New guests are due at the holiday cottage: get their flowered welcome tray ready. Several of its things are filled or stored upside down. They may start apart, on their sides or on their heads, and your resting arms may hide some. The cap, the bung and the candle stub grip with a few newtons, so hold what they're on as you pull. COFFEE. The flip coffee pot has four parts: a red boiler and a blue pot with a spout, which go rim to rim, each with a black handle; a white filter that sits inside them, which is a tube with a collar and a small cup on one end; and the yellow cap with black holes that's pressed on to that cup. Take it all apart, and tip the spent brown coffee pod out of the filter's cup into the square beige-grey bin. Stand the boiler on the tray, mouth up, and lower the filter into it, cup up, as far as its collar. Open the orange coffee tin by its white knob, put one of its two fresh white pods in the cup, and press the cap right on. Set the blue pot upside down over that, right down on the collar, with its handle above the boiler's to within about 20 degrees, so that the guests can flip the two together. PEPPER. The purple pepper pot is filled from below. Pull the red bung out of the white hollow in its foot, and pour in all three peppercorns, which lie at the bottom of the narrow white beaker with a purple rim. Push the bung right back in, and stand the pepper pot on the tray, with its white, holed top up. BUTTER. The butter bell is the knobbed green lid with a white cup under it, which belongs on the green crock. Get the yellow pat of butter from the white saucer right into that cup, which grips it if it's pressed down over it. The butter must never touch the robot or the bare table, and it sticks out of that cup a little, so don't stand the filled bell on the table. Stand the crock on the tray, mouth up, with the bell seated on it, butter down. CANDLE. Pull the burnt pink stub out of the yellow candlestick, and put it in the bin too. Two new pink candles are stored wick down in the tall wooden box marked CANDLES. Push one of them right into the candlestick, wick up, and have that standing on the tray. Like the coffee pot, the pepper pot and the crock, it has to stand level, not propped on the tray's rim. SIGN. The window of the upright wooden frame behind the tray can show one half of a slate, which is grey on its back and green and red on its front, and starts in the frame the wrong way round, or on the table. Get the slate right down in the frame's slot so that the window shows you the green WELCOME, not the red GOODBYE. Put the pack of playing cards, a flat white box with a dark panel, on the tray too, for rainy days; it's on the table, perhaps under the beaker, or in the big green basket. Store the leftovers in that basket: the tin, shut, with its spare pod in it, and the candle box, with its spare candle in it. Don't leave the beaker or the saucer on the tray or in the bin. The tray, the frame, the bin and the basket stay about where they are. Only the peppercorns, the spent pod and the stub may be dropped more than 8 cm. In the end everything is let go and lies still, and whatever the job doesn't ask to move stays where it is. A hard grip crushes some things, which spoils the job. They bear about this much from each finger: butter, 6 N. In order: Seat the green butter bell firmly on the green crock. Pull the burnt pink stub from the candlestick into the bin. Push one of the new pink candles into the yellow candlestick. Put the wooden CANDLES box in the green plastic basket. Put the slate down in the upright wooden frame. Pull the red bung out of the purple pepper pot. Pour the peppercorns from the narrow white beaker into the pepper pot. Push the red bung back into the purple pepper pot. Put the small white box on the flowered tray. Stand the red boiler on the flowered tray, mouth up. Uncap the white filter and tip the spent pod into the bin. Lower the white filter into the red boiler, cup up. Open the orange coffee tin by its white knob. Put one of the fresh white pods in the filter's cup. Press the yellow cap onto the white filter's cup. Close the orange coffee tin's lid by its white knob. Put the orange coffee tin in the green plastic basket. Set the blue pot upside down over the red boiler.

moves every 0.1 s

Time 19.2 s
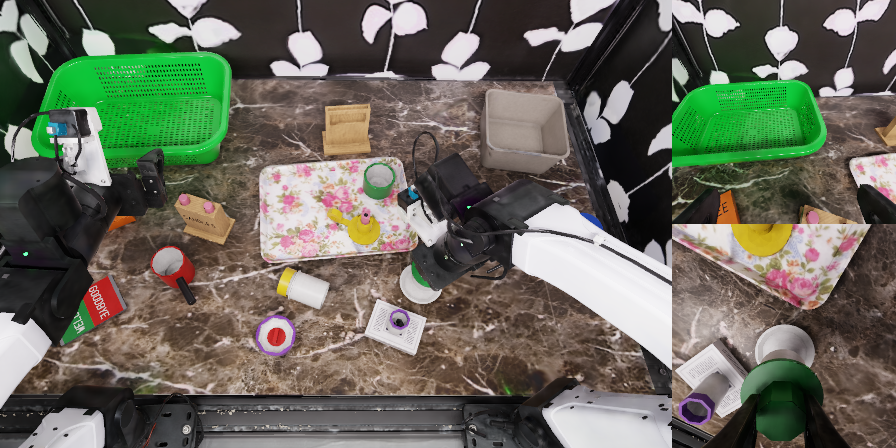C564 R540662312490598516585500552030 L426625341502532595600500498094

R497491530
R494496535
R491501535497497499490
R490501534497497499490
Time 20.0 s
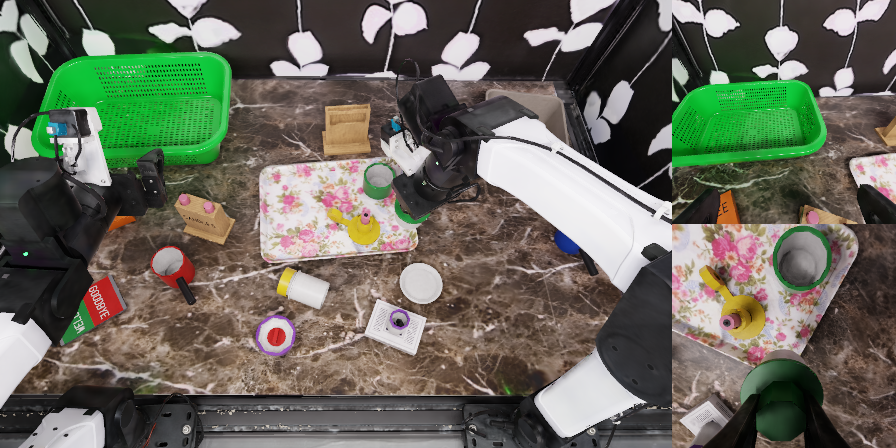C564 R534655337490598520586499551030 L426625341502532595600500498094

R489503531496497499490
R489503532496497499490
R488505531496497499490
R488506531495498499490
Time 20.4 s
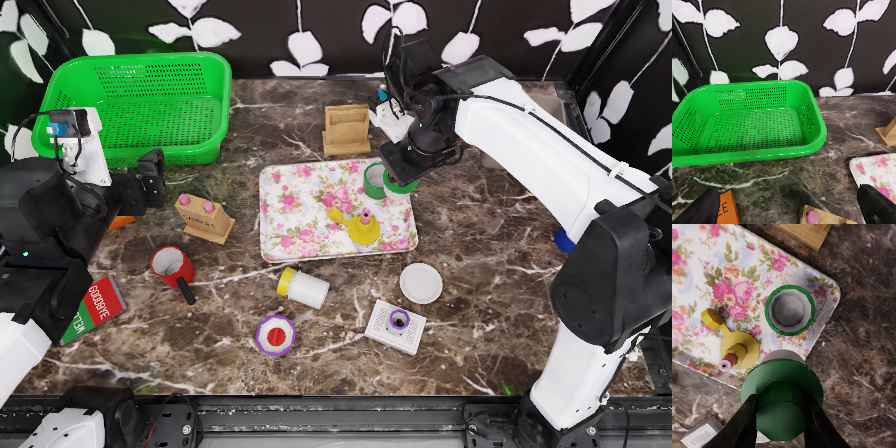C564 R529652350489597520585498552030 L426625341502532595600500498094

R493509518495498499490
R494512515495498499490
R494514512494498498490
R492514517495498499490
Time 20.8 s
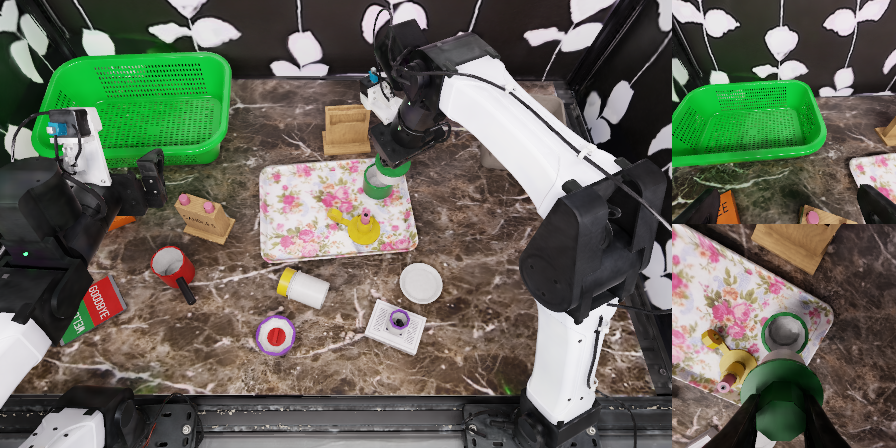C564 R526651357489597520585499552030 L426625341502532595600500498094

R494515511495498499490
R497517506495498499490
R497517505495498499490
R496517507496498499490
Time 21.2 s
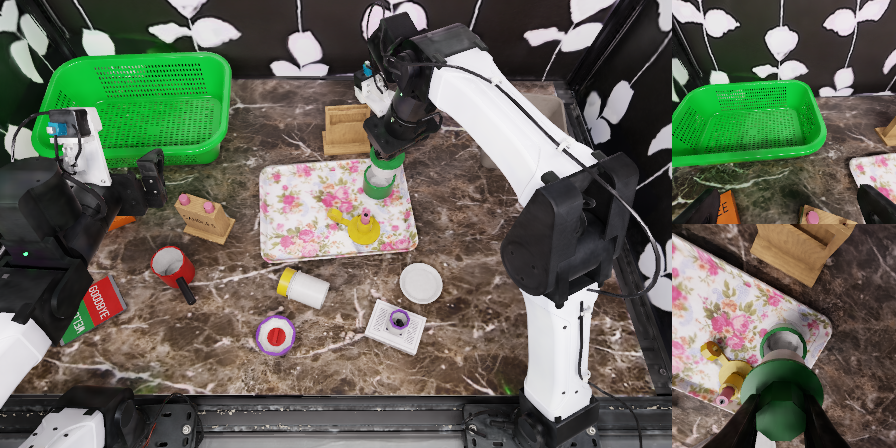C564 R524652361490598519585499552030 L426625341502532595600500498094

R496518508496498499490
R498517504496498499490
R499519501496498499490
R500520499496498499490
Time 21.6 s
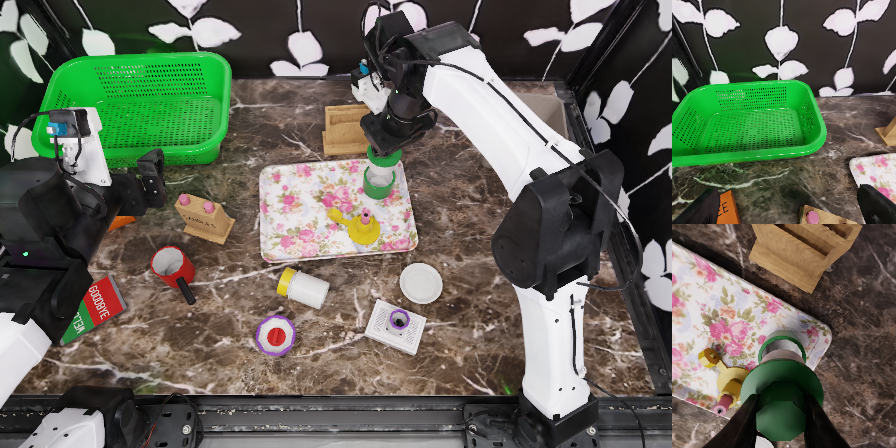C564 R523654363490598519585499552030 L426625341502532595600500498094

R500523499496498499490
R500524499496498499490
R500523499496498499490
R500520500497498499490
R500519500497499500490
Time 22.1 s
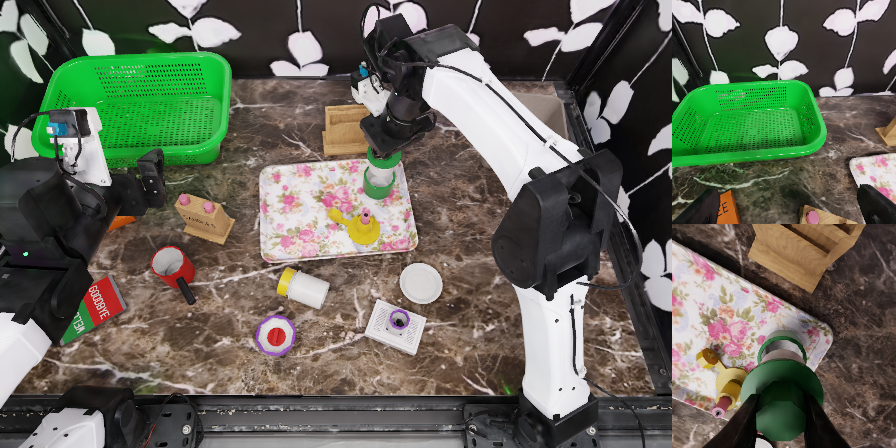C564 R523655363490598519585499552030 L426625341502532595600500498094

R500519499497499499490
R500518499497499499490
R500515500497499500490
R500511500
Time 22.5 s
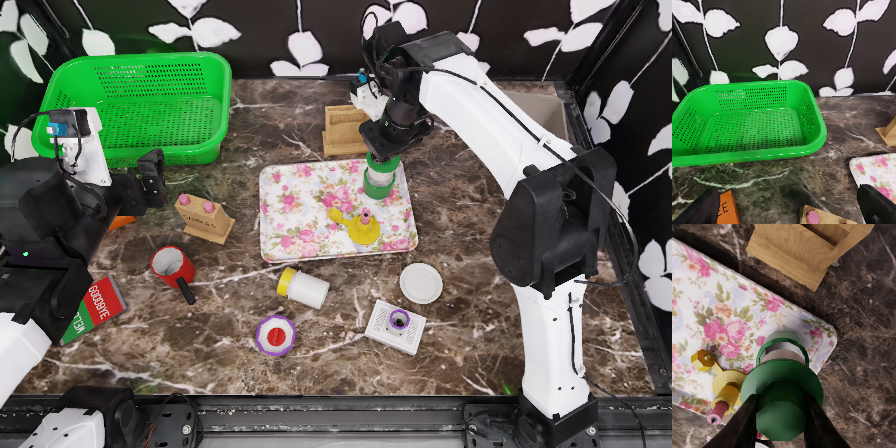C564 R523658363490598517585500553030 L426625341502532595600500498094

R500507500
R500502499
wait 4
R497500499
R495501499
R495503499
R497504500
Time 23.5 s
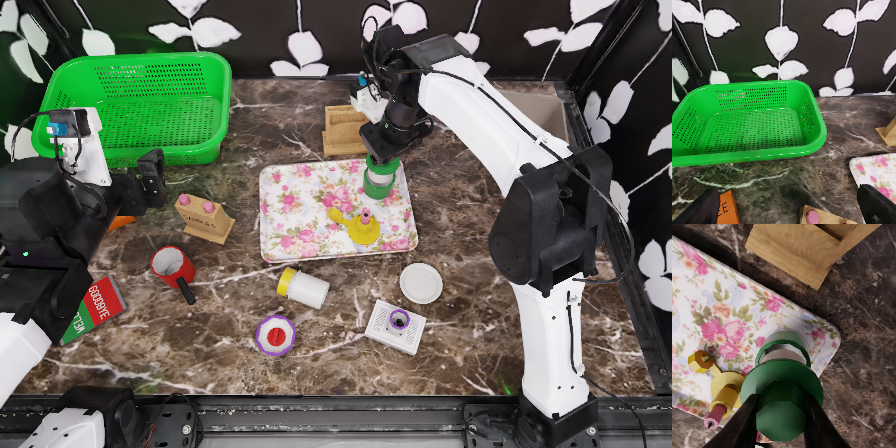C564 R523660363490598516585500553030 L426625341502532595600500498094

R498505500
R498506500
R498505500
R498504500
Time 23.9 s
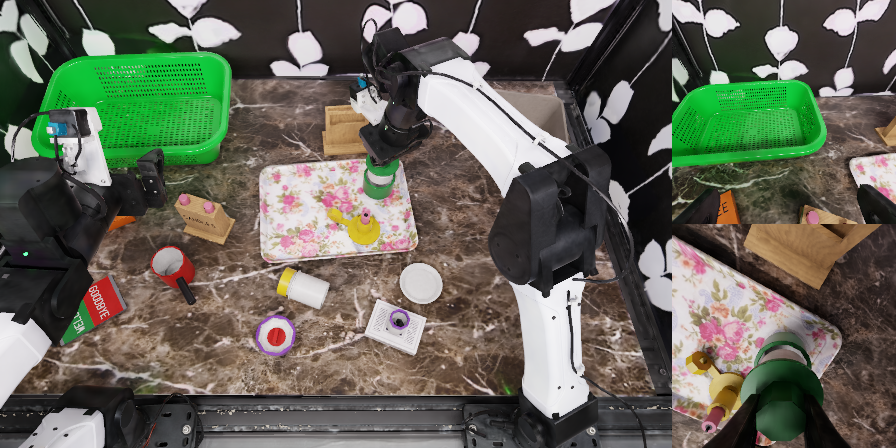C564 R524661363490598515585500553030 L426625341502532595600500498094

R498505500
R498506500
R498506500
R498506501
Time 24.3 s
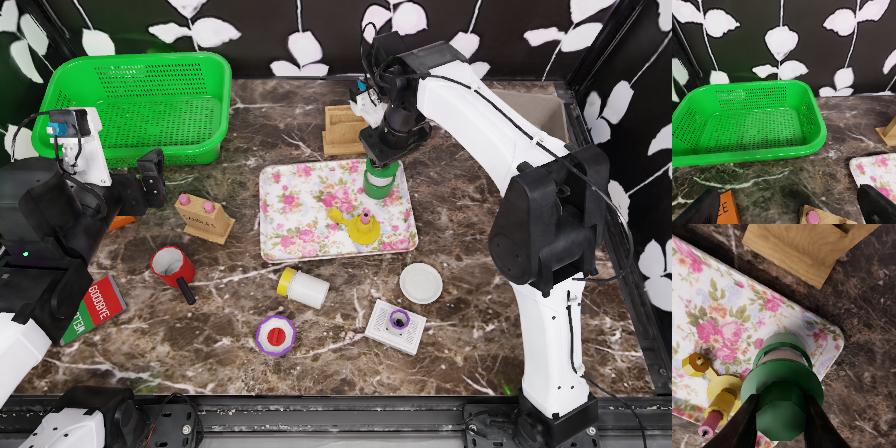C564 R524663363490598515585501553030 L426625341502532595600500498094

R498508501
R498509501
R498512501
R498512501
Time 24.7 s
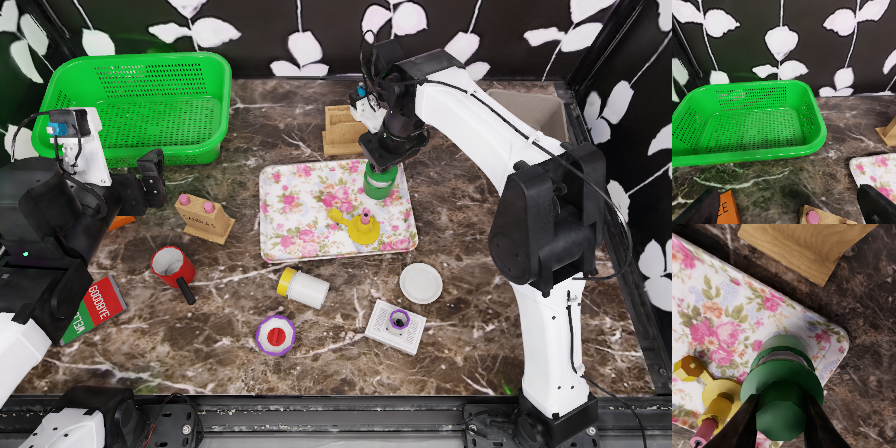C564 R524666362490598515585501553030 L426625341502532595600500498094

R497511501
R497507502
R497507502
R497507502
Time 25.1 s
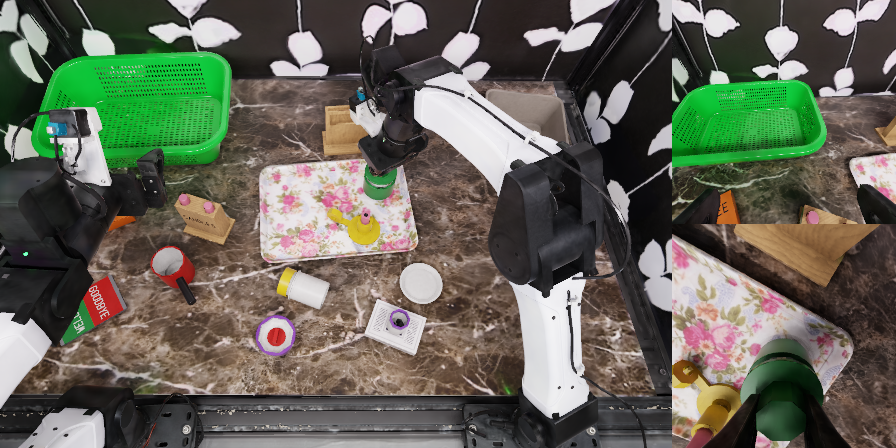C564 R524668363490598515585500553030 L426625341502532595600500498094

R498510501
R498509500
R498506501
R498504501
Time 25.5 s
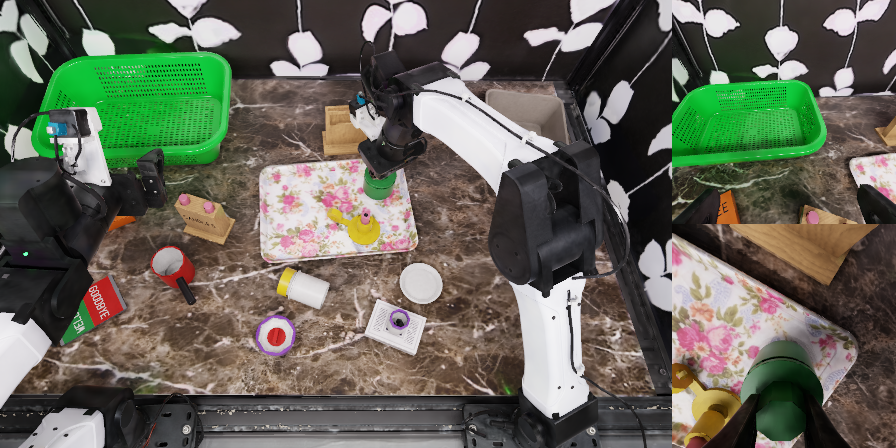C564 R524670362490598515585500553030 L426625341502532595600500498094

R498503501
R498503500
R498502500
R498502500
R498502500
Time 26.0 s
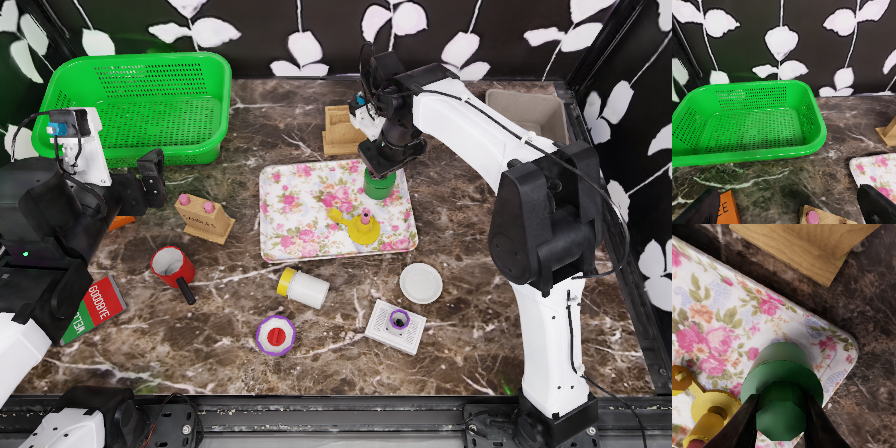C564 R524671363490598515585500553030 L426625341502532595600500498094

R498501500
hold
hold
hold
